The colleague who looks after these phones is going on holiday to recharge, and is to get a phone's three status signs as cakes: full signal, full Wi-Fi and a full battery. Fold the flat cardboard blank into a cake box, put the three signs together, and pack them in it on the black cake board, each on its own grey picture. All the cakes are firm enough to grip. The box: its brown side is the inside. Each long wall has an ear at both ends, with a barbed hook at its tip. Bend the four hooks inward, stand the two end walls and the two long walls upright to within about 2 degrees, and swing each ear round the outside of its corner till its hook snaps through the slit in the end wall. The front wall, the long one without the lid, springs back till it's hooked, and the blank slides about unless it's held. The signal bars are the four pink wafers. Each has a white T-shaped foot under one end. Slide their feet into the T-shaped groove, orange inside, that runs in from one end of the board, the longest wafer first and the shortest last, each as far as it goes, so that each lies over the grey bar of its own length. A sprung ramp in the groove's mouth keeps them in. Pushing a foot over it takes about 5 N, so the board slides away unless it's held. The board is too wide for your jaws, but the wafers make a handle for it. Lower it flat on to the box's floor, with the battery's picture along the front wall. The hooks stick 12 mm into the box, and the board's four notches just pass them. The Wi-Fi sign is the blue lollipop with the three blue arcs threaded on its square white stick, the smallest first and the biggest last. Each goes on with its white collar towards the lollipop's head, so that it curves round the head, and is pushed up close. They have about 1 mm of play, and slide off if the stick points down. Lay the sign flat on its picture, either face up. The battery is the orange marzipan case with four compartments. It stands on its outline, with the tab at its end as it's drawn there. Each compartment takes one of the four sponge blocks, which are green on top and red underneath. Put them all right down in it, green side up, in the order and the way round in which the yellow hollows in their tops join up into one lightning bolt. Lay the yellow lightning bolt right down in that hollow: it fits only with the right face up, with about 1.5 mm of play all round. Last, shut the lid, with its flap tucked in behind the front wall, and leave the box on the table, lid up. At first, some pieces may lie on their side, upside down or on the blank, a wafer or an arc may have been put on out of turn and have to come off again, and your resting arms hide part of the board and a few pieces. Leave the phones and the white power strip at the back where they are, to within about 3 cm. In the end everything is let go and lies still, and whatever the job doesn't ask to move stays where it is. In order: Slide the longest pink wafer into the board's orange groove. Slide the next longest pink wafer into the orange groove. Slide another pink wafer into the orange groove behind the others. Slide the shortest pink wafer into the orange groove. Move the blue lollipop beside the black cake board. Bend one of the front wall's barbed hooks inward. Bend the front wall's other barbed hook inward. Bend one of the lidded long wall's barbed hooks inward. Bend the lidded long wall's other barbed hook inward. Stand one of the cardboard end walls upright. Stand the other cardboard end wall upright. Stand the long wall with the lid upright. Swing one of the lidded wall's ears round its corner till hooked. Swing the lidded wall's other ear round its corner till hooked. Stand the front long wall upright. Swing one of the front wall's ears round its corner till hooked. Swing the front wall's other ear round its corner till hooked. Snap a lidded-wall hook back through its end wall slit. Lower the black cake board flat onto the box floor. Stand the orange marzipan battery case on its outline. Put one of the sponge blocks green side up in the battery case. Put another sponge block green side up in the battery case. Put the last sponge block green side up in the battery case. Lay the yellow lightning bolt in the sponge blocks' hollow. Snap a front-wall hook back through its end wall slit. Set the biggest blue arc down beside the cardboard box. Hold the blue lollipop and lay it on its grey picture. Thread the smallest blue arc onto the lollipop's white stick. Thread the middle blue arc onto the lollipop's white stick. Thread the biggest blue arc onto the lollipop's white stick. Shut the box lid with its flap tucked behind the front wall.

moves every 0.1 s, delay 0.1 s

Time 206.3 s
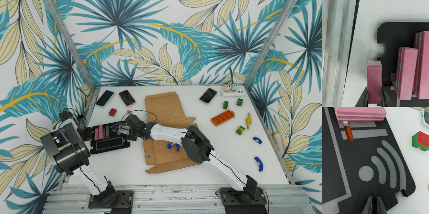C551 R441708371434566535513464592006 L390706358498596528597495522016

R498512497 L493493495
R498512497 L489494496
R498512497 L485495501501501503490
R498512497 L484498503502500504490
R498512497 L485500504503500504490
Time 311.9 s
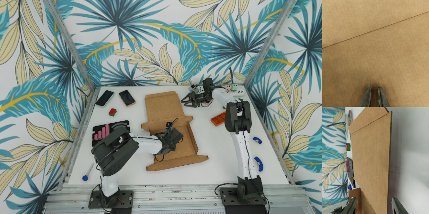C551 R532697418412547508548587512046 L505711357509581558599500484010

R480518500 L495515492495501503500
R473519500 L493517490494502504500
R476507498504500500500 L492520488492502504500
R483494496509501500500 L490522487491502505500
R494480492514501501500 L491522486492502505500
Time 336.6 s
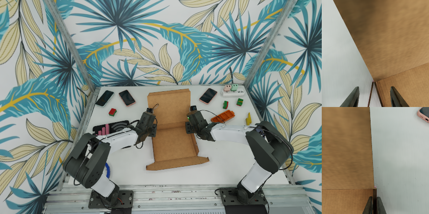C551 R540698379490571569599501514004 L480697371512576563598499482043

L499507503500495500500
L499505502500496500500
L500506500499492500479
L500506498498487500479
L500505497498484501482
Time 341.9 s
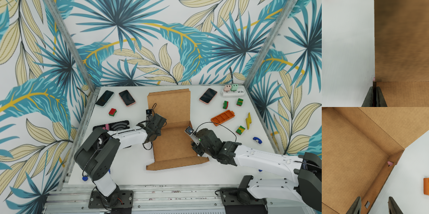C551 R539689346470569566563462568036 L480699371492576565599498514005

R495509435515452472500
R500515440513457472500
R502519445512461473500
R506530467508476480500
R507539484505488488500
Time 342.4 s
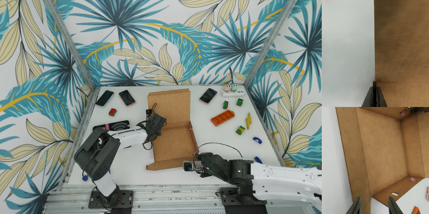C551 R536693320452570553499439579036 L480699371492576565599498514005

R506530497503497495500
R499512501
R492494504503501506500
R491490504502501507500
R494492503501501505500
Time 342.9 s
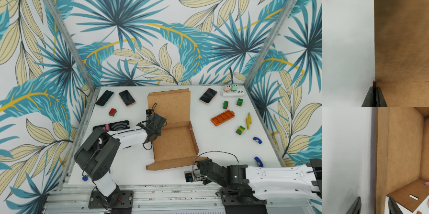C551 R539703318457574552486438577036 L480699371492576565599498514005

R496494502501501504500
R496495501501501503500
R498497500
hold
hold
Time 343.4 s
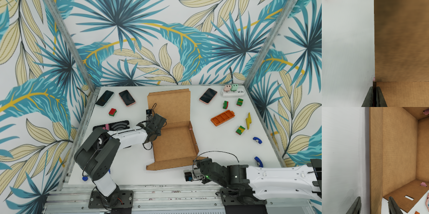C551 R538701318455572553489436576036 L480699371492576565599498514005

hold
hold
hold
R499506507
R498513514
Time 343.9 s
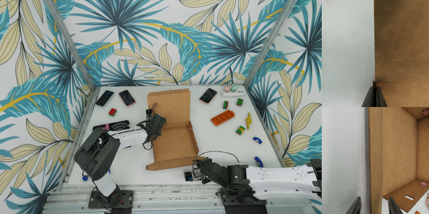C551 R537701318455571554490436576036 L480699371492576565599498514005

R497517519
R496520518499497499500
R492506515492495500493
R489494513485494502493
R487485512477494501489
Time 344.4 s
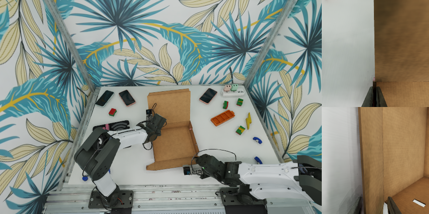C551 R539707326460575552492440580031 L480699371492576565599499514005

R488486508470493499493
R491492504465492498489 L501501499
R494497499461492498492 L501501499
R493497497461492499490 L502501498
R493496497461493500494 L502501498
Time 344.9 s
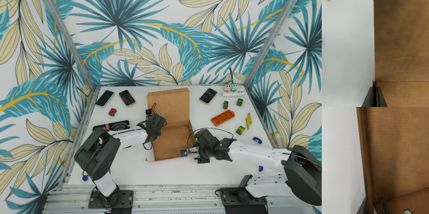C551 R537703334463591521492474596014 L480699371491575565599498515005

R494496493472493501500 L502501498
R494495491483494503500
R495495489492494504491 L502501499
R496496491495495504491 L501500499
R497496495496497503500
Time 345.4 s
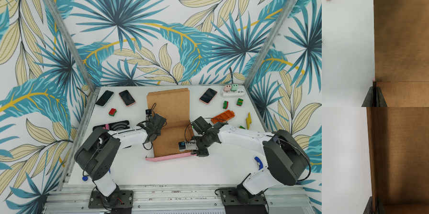C551 R536703334465594496488500599003 L480699371491575565599499515005

R497496497496500503500
R497496497496500503500 L500501498
R497496497496500503500
R496498497497500503499
R496501497497500503499
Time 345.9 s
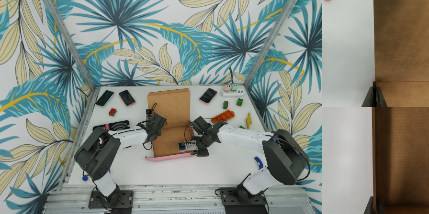C551 R536703333466594495487501599002 L480699371492575565599499514005

R497503497498500503499 L499501498
R496504497498500503499
R496504497498500503499
R497504497498500503499
R497504497498500503499 L499501498
R496504497498500503499
R497504497498500503499
R497504497
R497504497
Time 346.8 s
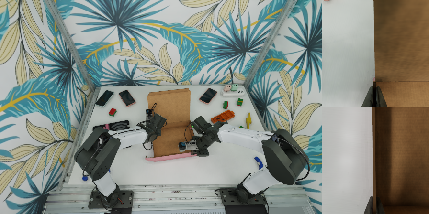C551 R536703333465593494487502599002 L480699371492575565599499514005

R497503497 L499500498
R497503497
R498503497
R499503498 L499501498
R499503498
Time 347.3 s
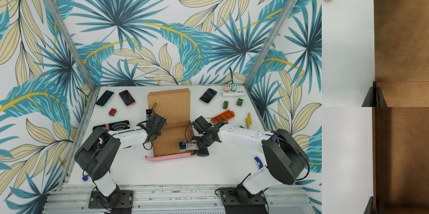C551 R536703333463593493487502599002 L480699371492575565599499514005

R499503498
R498503498
R498503498
R499503498
R499503498
R499503498
R499503498
R499503498 L499499499499500500514
R499503498 L500498499499500500514
R499503499 L500496500500500500529
R502503498 L504486510506499499519
R502503498 L504484513507499499510
R505504498500499496499 L505480518510498498500
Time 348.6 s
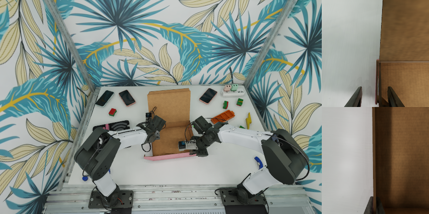C551 R535703333459591493488503599002 L479703366492582557599502512035

R506504498501498495499 L506468522513498497500
R506504498501498495499 L507456524514498497500
R506504498501499495499 L507446525514498497500
R507504499500499495499 L509437528516498496500
R509504500500500494499 L511434523514494494500
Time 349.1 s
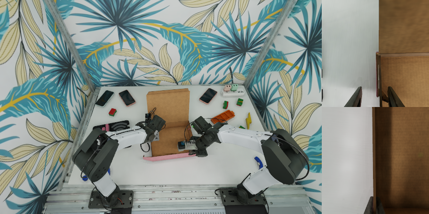C551 R534703333458591492487503599002 L478701363491585552599504511035

R509504499500500495499 L511436515511491493500
R508504500501500495499 L510453490500479489513
R508504500501500495499 L511469466490470486513
R507503500501500495499 L511482449483462483517
R507503500500500496499 L509489441479458482511
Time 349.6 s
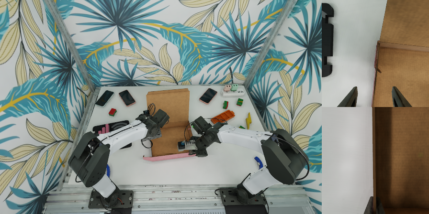C551 R534703333459591492487502599002 L481691354489591540596499529050

R507503500500500496499 L509493440477456481515
R507503500500500496499 L512493441477456481510
R506503499500500497499 L515500461486465483508
R505503499 L515511478493475487500
R504502499 L515510498501485491500
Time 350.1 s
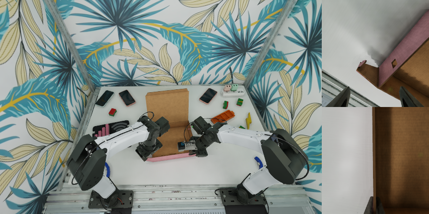C551 R534703333460591493486502599002 L481693326493600497571507570069

R504502499 L518502513507492492500
R504502499 L520495523512497492500
R504502499 L519495525513499493500
R503502499 L518495525513500493500
R503502499 L516494526513501494500
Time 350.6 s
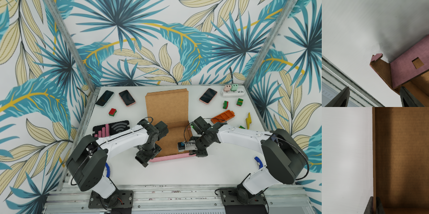C551 R534703333460592493486502599002 L481696321496599489563511577069

R503502499 L514494524512501495500
R503502499 L511494521511501496500
R503502499 L509494517509501497500
R503502499 L506495512506501497500
R503502499 L503496506503501498500
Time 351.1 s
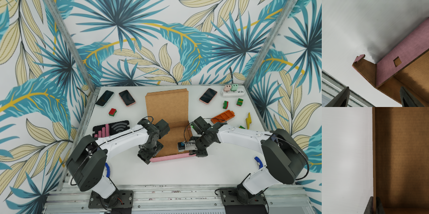C551 R534703333460592493486502599002 L484696326500600499563501577069

R503502499 L501498502
R503502499
R503502499
R503502499
R503502499 L496507500
R503502499 L494513502499500500500
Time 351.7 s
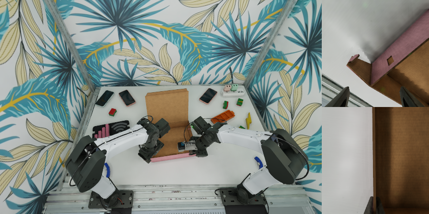C551 R534703333460592493486502599002 L485695328502600501564498577069

R503502499 L494522501
R503502499 L493529499
R503502499 L496524497
R503502499 L498517498
R503502499 L499512501498502502489
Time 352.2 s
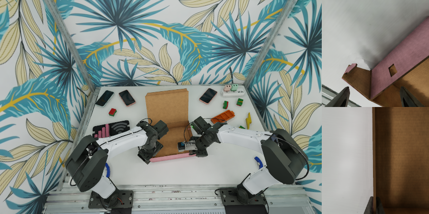C551 R534703333460592493486502599002 L484699328503600503564496577069

R503502499 L498511503498504502489
R503502499 L497511502497510503486
R503502499 L497509503498514502492
R503502499 L498507503498517502489
R503502499 L499506503499518501492
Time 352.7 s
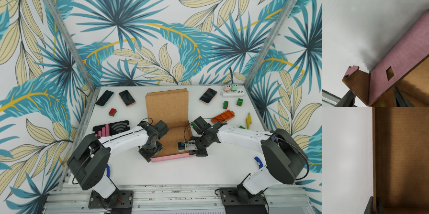C551 R534703333460592493486502599002 L484701329502600502571497570051

R503502499 L500506504499519501488
R503502499 L500506504499519501492
R503502499 L500506504499520501487
R503502499 L500506504499520501490
R503502499 L500506505499520501486
